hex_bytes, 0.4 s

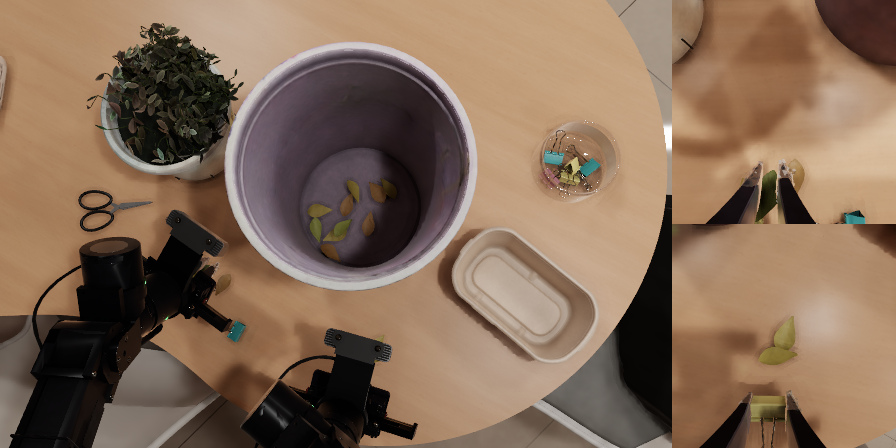R -41 812 -95, 13 93 33, 96 -4 -28, 24. L -242 810 56, 30 87 40, 82 -1 -58, 11. Camera 857, -8 99 14, 100 8 0

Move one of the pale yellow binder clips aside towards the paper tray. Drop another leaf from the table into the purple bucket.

7FD7E47BB80F8077FFFFF8247EE7C5801809801FFF
